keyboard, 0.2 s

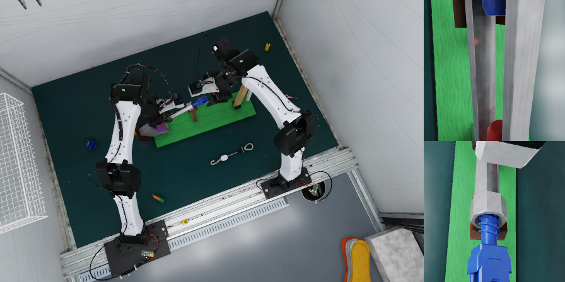R -21 882 388, -58 81 -14, -36 -10 93, 61. L -166 953 333, 45 90 1, 28 -13 -95, 29. Camera 1093, 0 97 25, 100 0 0

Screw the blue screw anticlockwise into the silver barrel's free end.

R> d1 s1 L> x29
